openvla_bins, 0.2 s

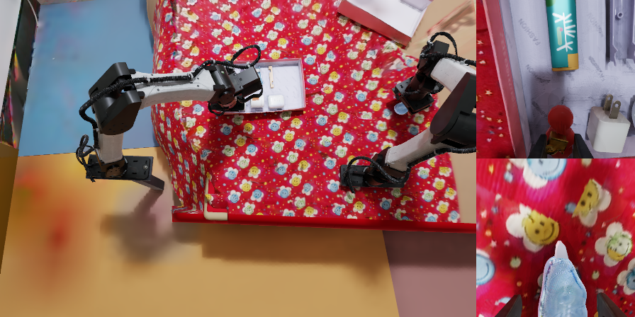R 566 -181 952, 24 25 94, 40 85 -33, 62. L -29 -183 923, 3 -7 100, 100 2 -3, 20. Camera 917, -1 -22 -98

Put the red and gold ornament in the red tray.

128 128 128 128 128 128 165 128 128 128 128 129 127 0
